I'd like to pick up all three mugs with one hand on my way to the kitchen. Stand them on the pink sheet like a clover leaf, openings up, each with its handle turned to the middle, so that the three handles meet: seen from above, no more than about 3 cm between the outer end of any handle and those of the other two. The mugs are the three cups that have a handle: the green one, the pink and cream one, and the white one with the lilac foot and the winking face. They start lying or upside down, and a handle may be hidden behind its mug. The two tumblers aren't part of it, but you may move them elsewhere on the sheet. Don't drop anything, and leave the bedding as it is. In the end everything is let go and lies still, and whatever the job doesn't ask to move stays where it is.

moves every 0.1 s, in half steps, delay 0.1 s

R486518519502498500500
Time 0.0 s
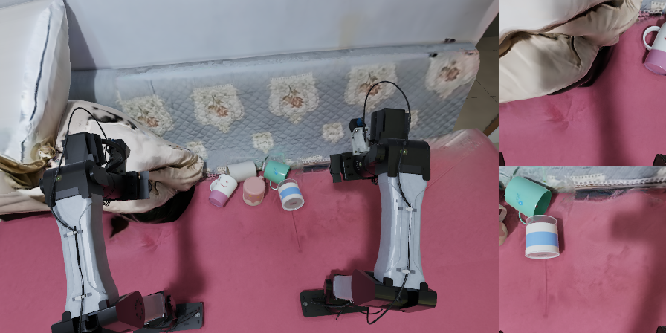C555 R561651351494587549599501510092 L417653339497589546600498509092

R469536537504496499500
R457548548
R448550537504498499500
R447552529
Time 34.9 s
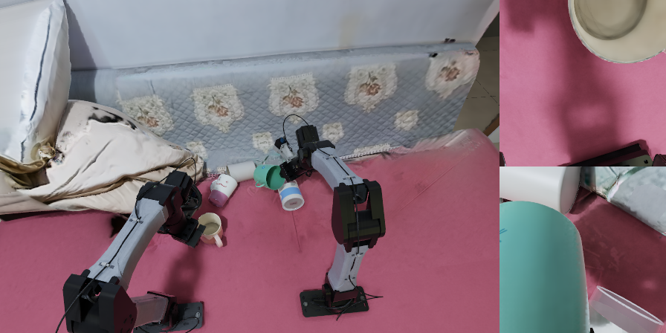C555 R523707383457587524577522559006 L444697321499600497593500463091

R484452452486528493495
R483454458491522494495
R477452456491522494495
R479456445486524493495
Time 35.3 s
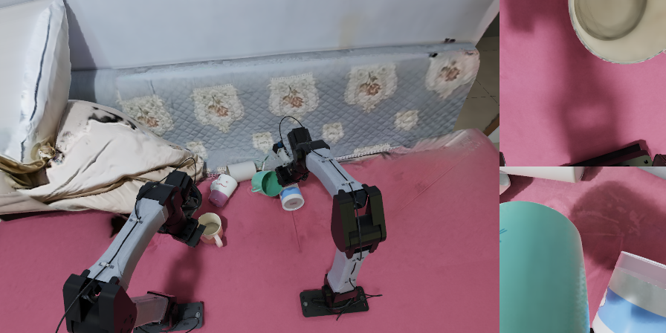C555 R520705373465592515585525546006 L444697321499600497593500463091

R480458451489522494495
R478456451489522494495
R478458443486524493495
R478462451489520494495
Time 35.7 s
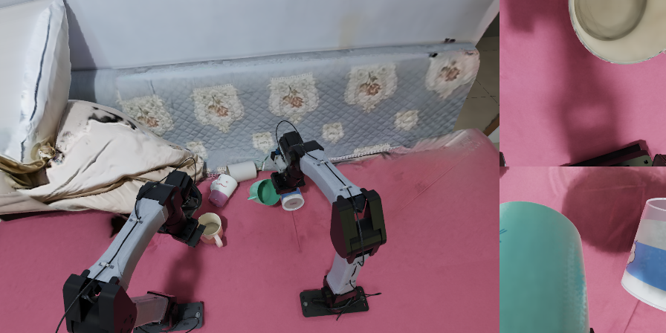C555 R518704363471595505590526535006 L444697321499600497593500463091

R475462448489520494495
R476464442486522493495
R476466450489520494495
R473468448488520492495
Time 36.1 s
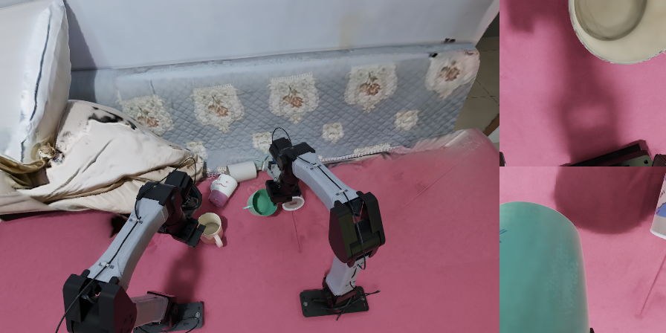C555 R515703350477597490594524522006 L444697321499600497593500463091

R474470440484522491495
R475472448486518493495
R471476447484520493495
R467478439480522494495
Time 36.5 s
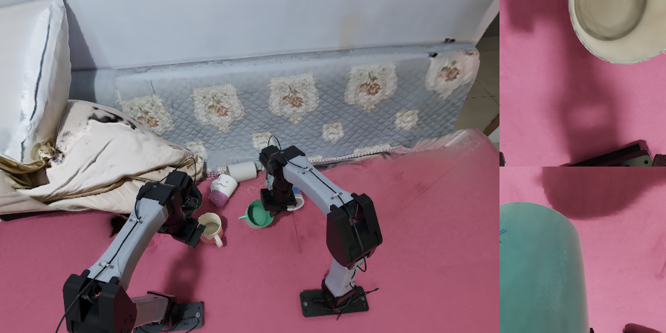C555 R512702339484596478598519512006 L444697321499600497593500463091

R467480447483518497495
R464490444481518496495
R466498442476518493495
R468502441476516493495
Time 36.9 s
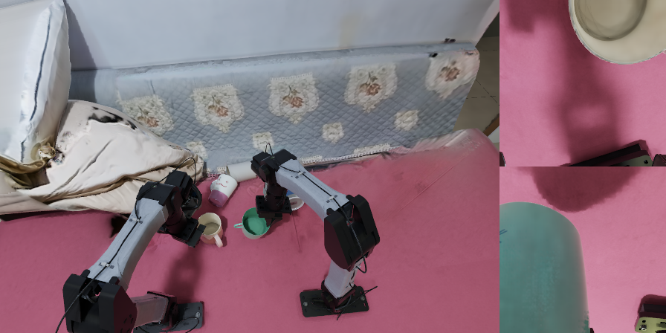C555 R508700330487594469599514502006 L444697321499600497593500463091

R473518456480514494495
R482528469485512497495
R488536472487510496495
R491536473487506496495
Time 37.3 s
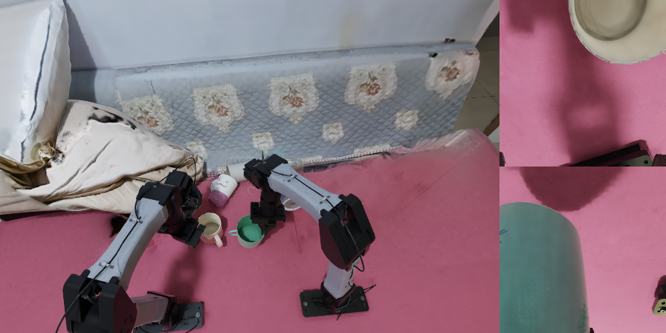C555 R505702324487591461599512495005 L444697321499600497593500463091

R493530475489504496495
R493526477491502496495
R496524478491502498495
R496524478491502498495
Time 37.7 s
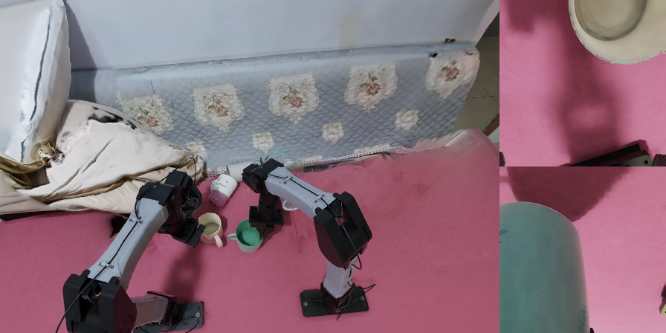C555 R504706322488590458599510492005 L444697321499600497593500463091

R496524478491502498495
R496522480493502497495
R496516482
R499512484
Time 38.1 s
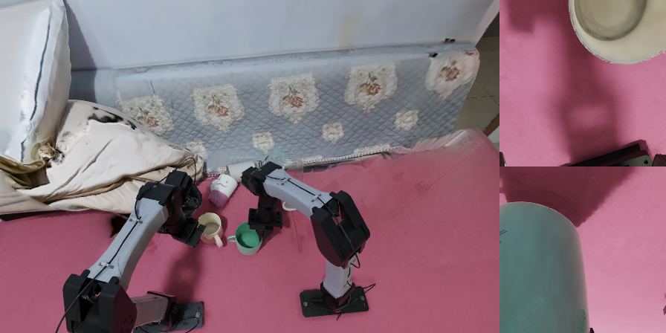C555 R503708321488589457599509491005 L444697321499600497593500463091

R499510486
R499510486
R499510486
R498506488
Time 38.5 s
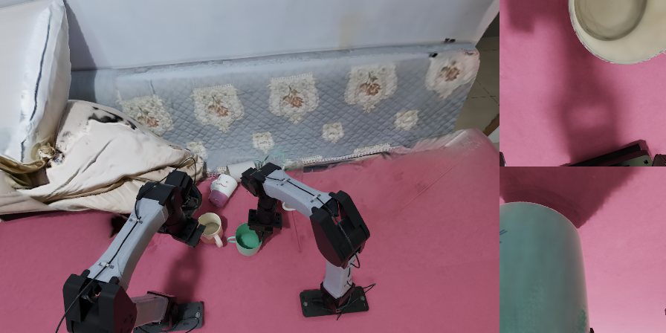C555 R503709321488589456599509491005 L444697321499600497593500463091

R499502494
hold
hold
hold
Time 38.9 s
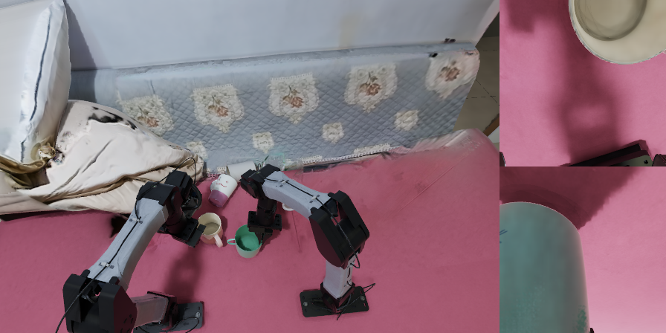C555 R503709320488589455599508491005 L444697321499600497593500463091

R493512495
R486520491
R487516488
R491514487498502500495
R492512491
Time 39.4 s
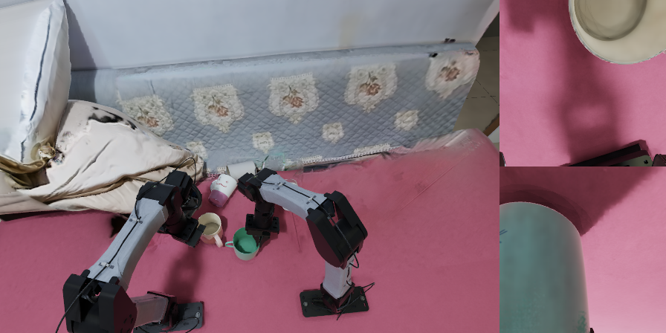C555 R501712318488589456599509491005 L444697321499600497593500463091

R495514495
R497514496
R500512498
R502514498
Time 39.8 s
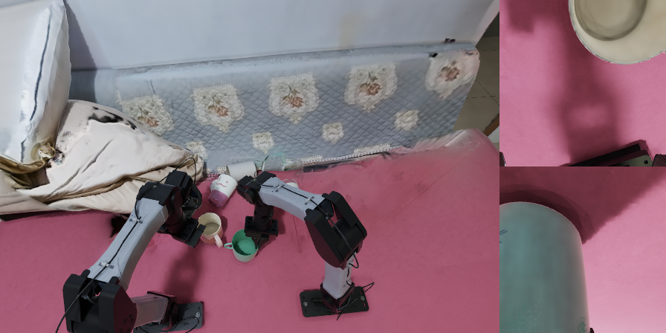C555 R500715318487589456599509490005 L444697321499600497593500463091

R500514500
R500514500
R500508498
R502508498
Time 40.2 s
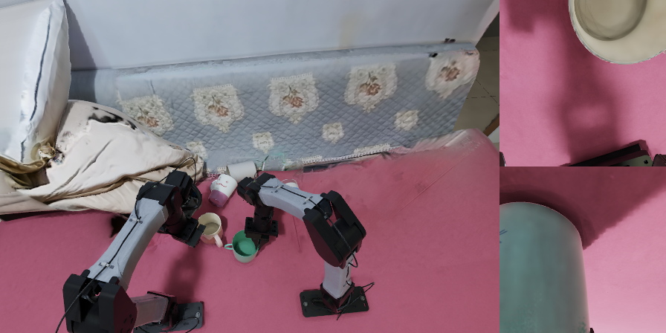C555 R500716318487589456599509490005 L444697321499600497593500463091

R502508498
R502508498
R502508498
R502508498
R502508498
R502508498
R500506500500498500525
R500502502500498500525
R502502502500498498518
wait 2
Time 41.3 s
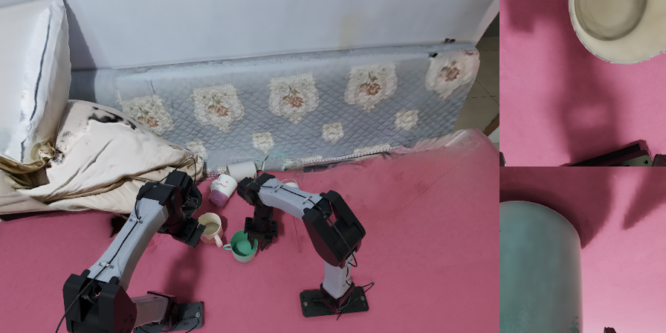C555 R500716317487588455599510490029 L444697321499600497593500463091

R501500504
R501500504
R501484504 L510506529506502499500
R501470504 L520510557514504497500
R498462509 L524512569516504497500
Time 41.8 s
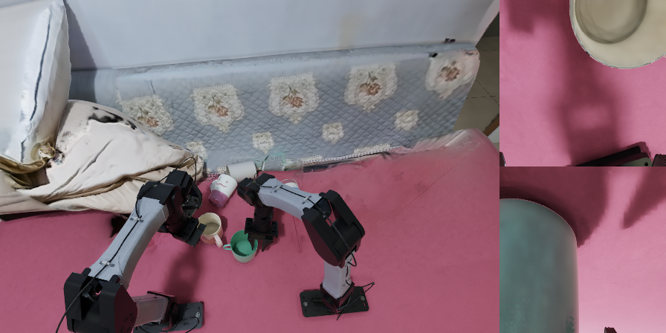C555 R501716316488588453599507489030 L445698324499600499593500463091

R491450516509498506500 L528508568516504497500
R489442516509498506500 L533506571518504496500
R489440516512498508500 L536506568517506494500
R488426523513498514506 L536506568517506494500
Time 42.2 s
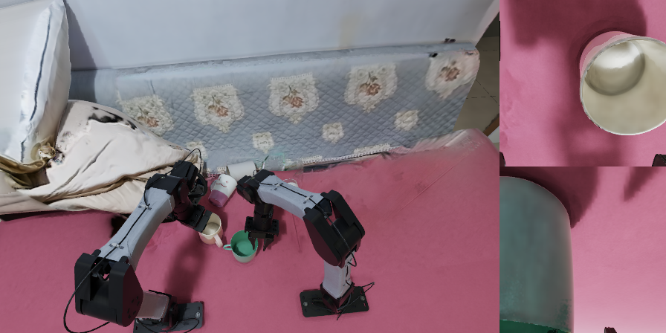C555 R501711316490587451599505489030 L448700336502600509592502462091

R491410526516500517506 L539506572519506494500
R492406530517500521500 L538504568519506494500
R495412544518500531500 L540508567517506494500
R499420555518502537500 L540510569519506494500
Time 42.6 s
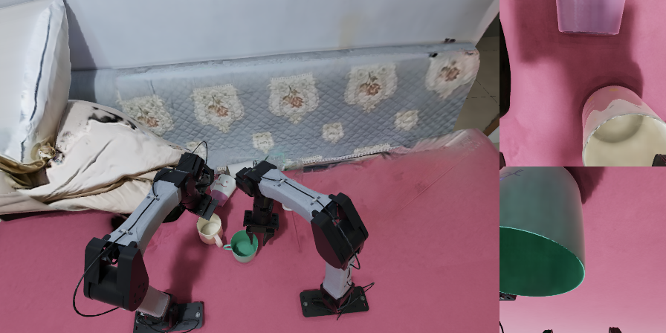C555 R500703317489587453599507490035 L452701347504598519592504461091

R501430557518502537500 L540512565517506494500
R503428556518500541500 L535532554513506495500
R505426556519498545500 L533550551510504498500
R504430552520498541500 L528554535506504499500
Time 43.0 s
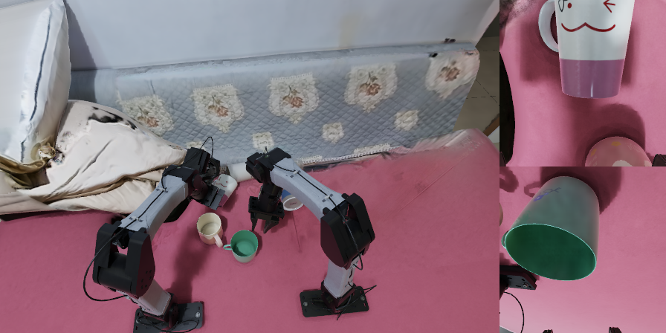C555 R501695326474587457597523488035 L458704361508595531591506460092

R508426558523498544500 L518542509
R513418563524498548500 L511526492
R510428551520498541500 L509520486
R511430555523500542500 L509520484
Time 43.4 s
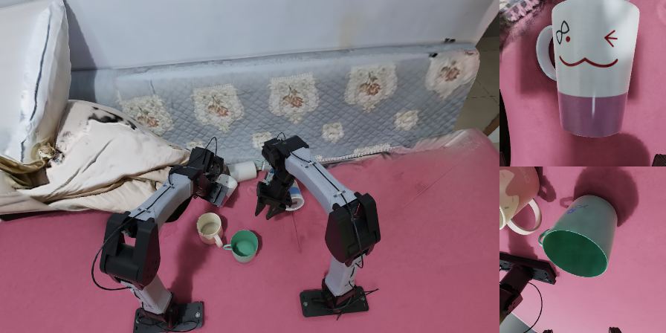C555 R504688335458583463591540488035 L460708366509594534591506459092

R513430556523500544500 L509520484494502501500
R512436551520500539500 L509520484494502501500
R512442549520500537500 L507516486
R507452545517500533500 L502512491
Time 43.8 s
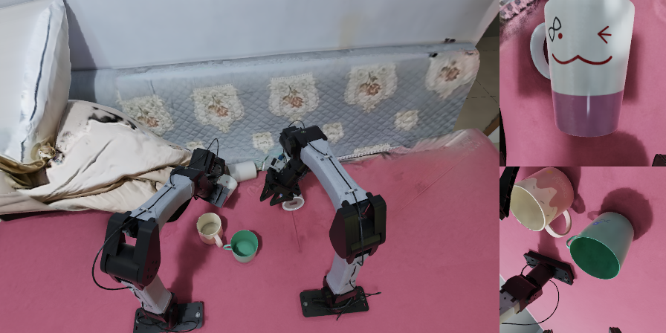C555 R506680342444577470582556490035 L461709365509594533591506458092

R509456547515502532500 L501506496
R509460543514502530500
R504466530513502522500
R494476522512502518500
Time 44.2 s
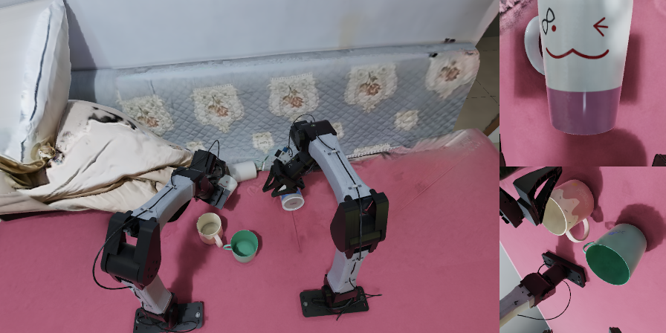C555 R508677347435571473575565491035 L461710364509594532591506458092

R487482517509502516500
R485488517509502515500
R484492511505502513500
R485498509502504512500
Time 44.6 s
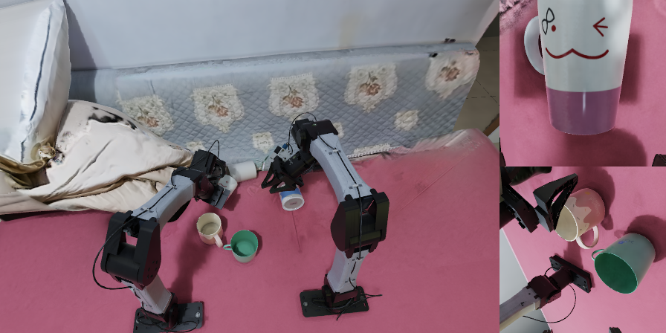C555 R507676350430568477571570493035 L461710364509594532591506458092

R487502505498506513500
R488500500498504511500
R491494498498504509500
R493488497499502506500
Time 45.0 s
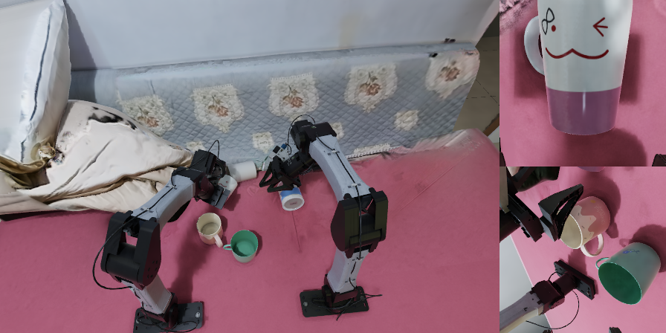C555 R505677352428566479568573493035 L461710364509594532591506458092

R495490495499502506500
R495488495
R497490495
R497488496
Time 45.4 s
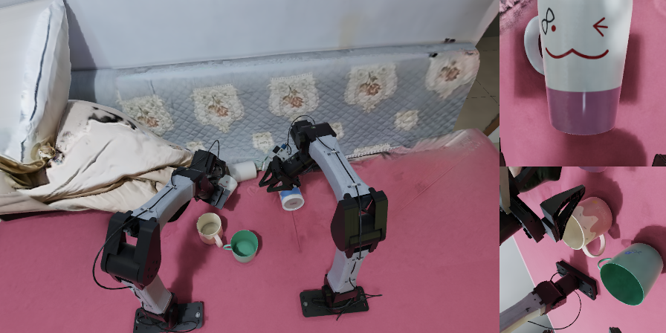C555 R505677352427565478568573492035 L461710364509594532591506458092

R497490496
R497490496
R500492498
R501490496
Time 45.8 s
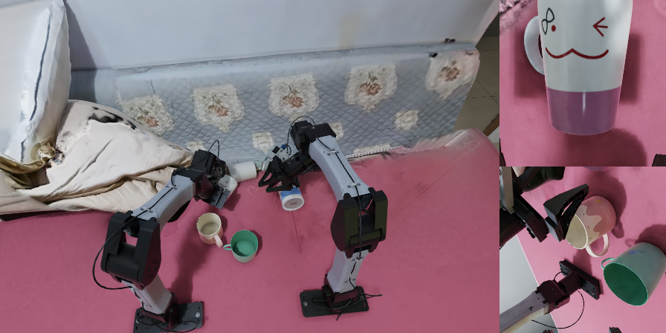C555 R504677352426564478566574491035 L461710364509594532591506458092

R502492498
R502496498
R500500500
hold
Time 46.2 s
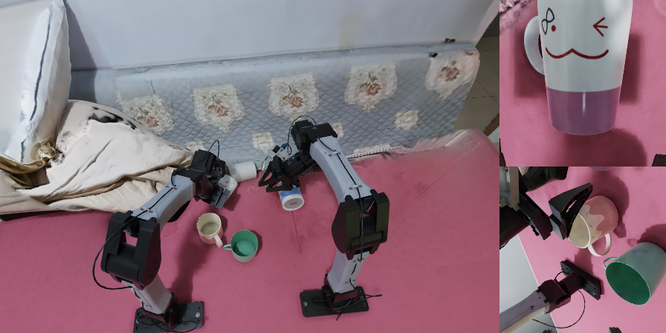C555 R504676351426563479566575492035 L461710364509594532591506458092

hold
L502528512502502500500
L504550522504502497500
L503550514
L499544506498502500500
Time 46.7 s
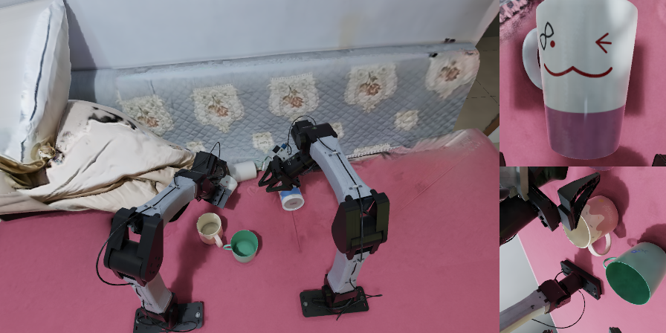C555 R504676351425563479566575492035 L462715367509594534591506458092

L501532514
L501532516
L500534510
L500530508
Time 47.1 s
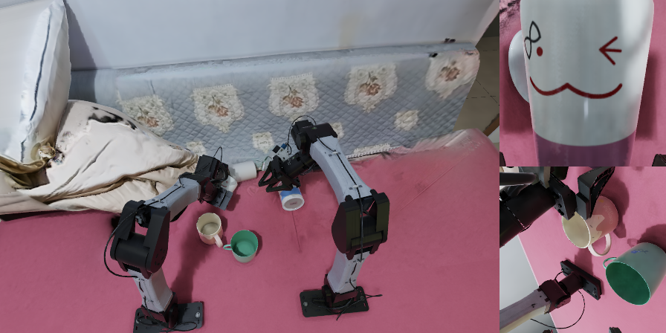C555 R504676351425563479566575492035 L462721369510594534591506458092

L499516506
L499512506
L499510506
L500514508
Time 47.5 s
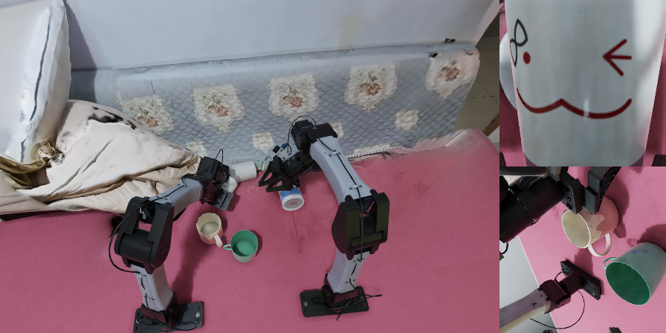C555 R504676351425563479566575492035 L462725370509594534591506458092

L499516506
L499518506
L499514504
L498508502
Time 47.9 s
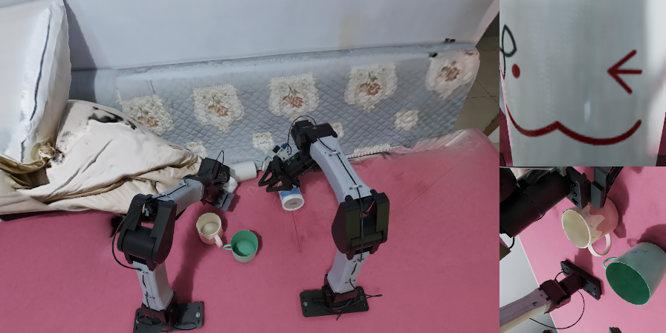C555 R504676351425563479566575492035 L463727371509594534591506458092

L496502503
L498498502
L498498502
L498500502
L498500502
hold
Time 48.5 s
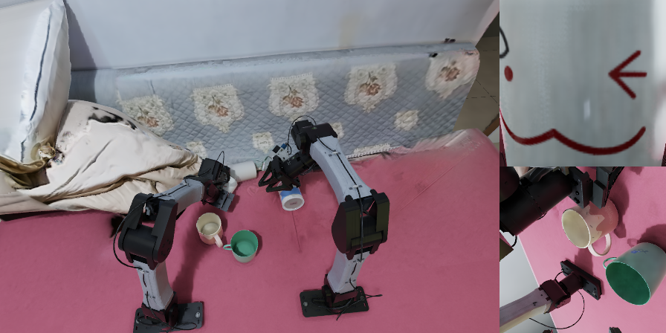C555 R504676351425563479566575492035 L463728371509594534591506458092

hold
hold
L500500500502502500460
L500500500502502500460
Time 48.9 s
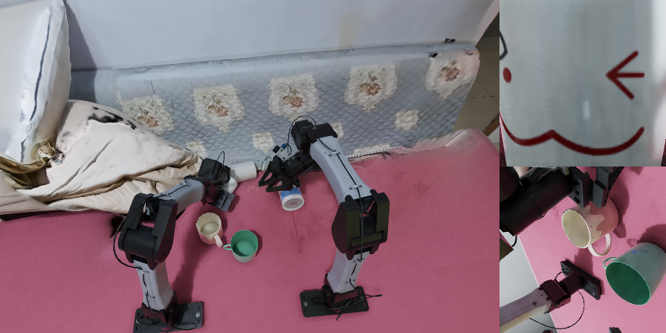C555 R504676351425563479566575492035 L463728371510594534590506457081

L500500498500502500460
L500500498498500500460
L500500498500500498460
L500498498500500498460
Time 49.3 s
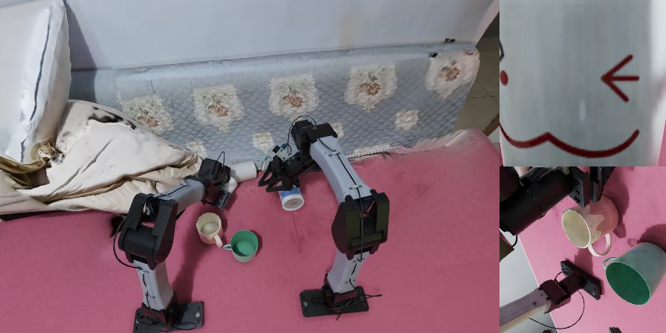C555 R504676351425563479566575492035 L463728371510593535590507457066

L496482489
L491466477
L489438467501502496490
L489410465507502493490
L511388484516508480490
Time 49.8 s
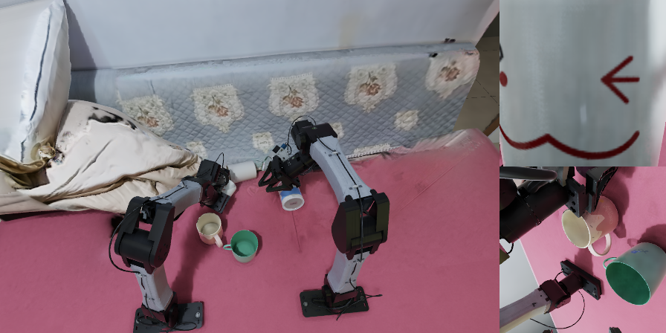C555 R504676351425563479566575492035 L462726366510595530589505455066

L530376498524512469490
L542386496525518462490
L545400483523524461490
L545414469521528461490
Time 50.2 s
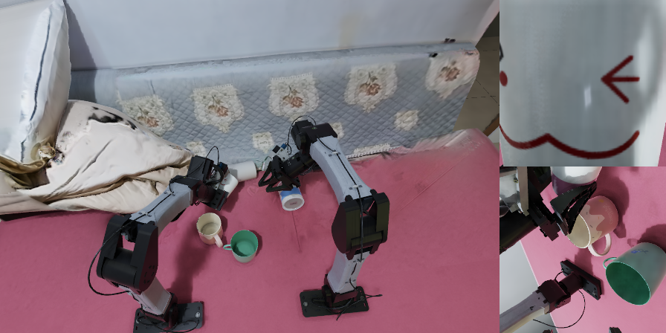C555 R504676351425563479566575492035 L465712364522591536587499451066

L546416464523530461490
L543420452523532461490
L542424443523534461490
L536434436523534465490
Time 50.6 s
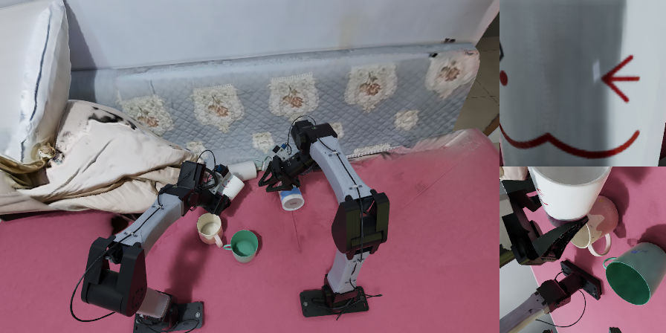C555 R504676351425563479566575492035 L471703356545581538577486438066

L531442439522530467490
L526450446519526472490
L518458466514518481490
L515460474515516483490
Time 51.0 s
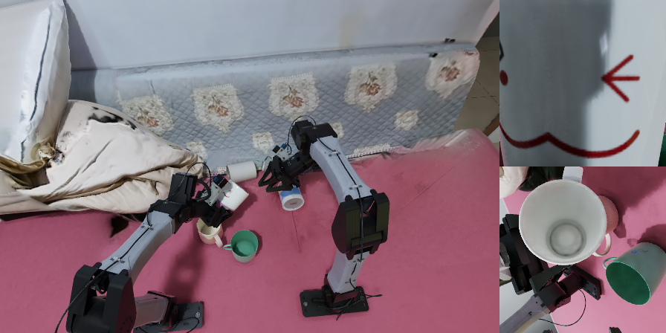C555 R504676351425563479566575492035 L475699347560572537567481428066

L512460477515514485490
L512462477515512485490
L511462482515512485490
L509464484514510487490
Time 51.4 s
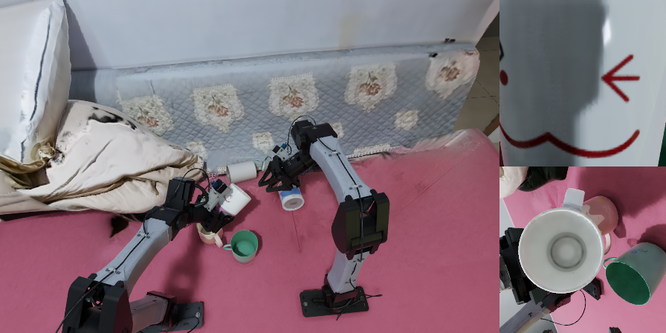C555 R504676351426563479566575492035 L477696342567566534560480423066

L507466484512510487490
L507466486512508489490
L507466486512508489490
L506470489512506489490
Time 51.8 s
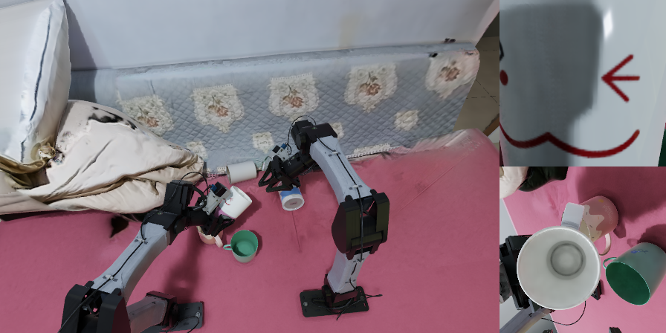C555 R504676351426563479566575492035 L477695339570563533556479420066

L505472495511506492490
L502474500509504494490
L502474502509502494490
L500474502509502494490
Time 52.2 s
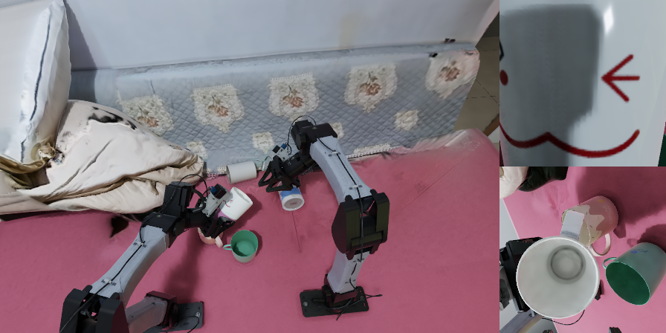C555 R504676351426563479566575492035 L478694338572561533554480419066

L500474502507502494490
L500478502507502494490
L503484504
L503488504
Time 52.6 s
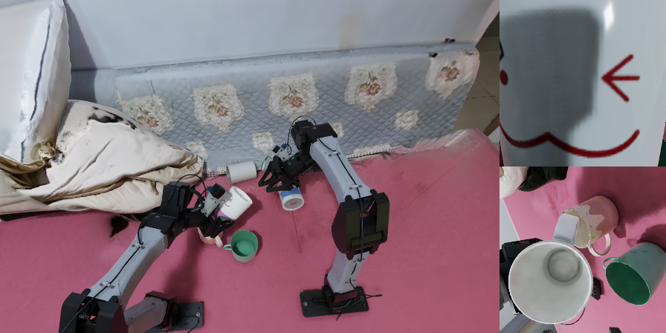C555 R504676351426563479566575492035 L478693338573559533553480418066

L501492504
L501494504
L501494504
L501494504
L500496502
L500496502
L500496502
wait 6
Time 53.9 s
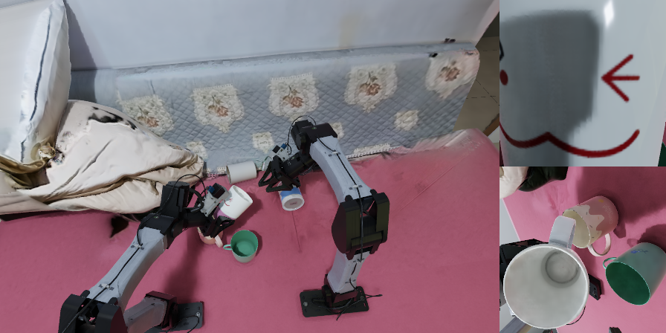C555 R504676351426563479566575492035 L478692338574558534553481417066

R482520489
R463534481498500500500
R466528472494500499500
R472510473
R476500480
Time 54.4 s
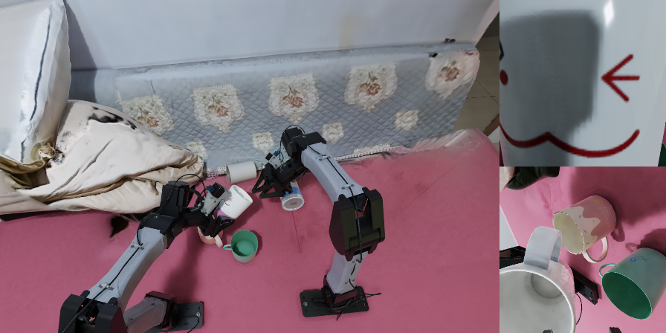C555 R499684350426564476567574492035 L478691338574558534553481417066

R484492483
R484490483
R485490489
R483490487
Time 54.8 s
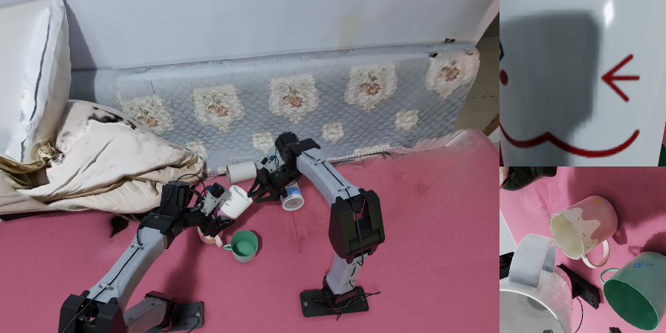C555 R495687348426563476567574490035 L478691338574558534553481417066

R490486490
R494484491
R493484493
R490486490
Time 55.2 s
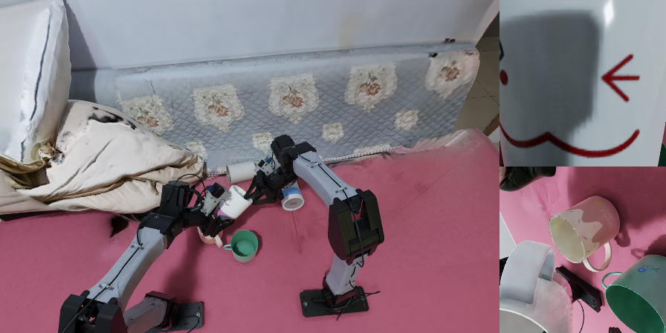C555 R493689347426563476567574490035 L478691338574558534553481417066

R490486490
R490486490
R494482493
R499480494
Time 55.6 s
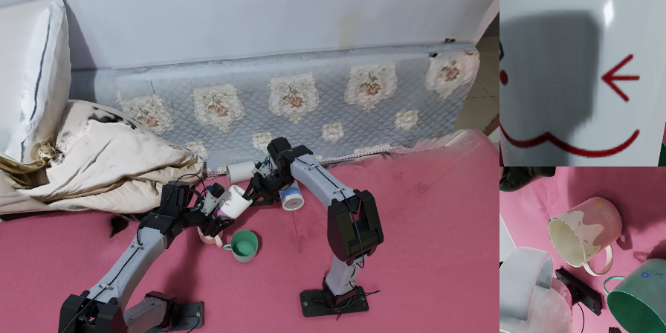C555 R491691346426563476567574490035 L478691338574558534553481417066

R503478495
R504478497507502503500
R504478497507500503500
R504478497507500503500
